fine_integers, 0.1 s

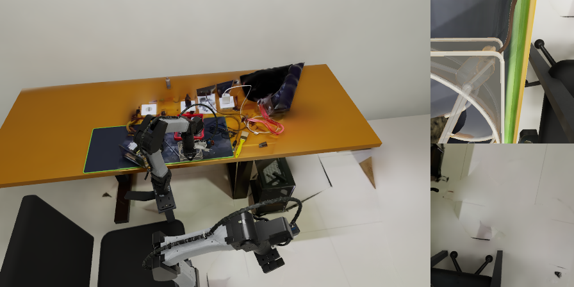R 280 -270 294, 43 1 -90, 0 -100 -1, 93. L 182 369 36, -1 0 -100, -15 -99 0, 32. Camera 24 -494 1152, 21 62 -76, 94 -33 0
28022,-27037,29385,-30524,-35,-6900,9320,18156,36894,3592,31304,-2426,-81,3193

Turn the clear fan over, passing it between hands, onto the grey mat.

32181,-24711,29683,-29278,411,-7744,9240,18543,36840,3278,31426,-2422,139,3090
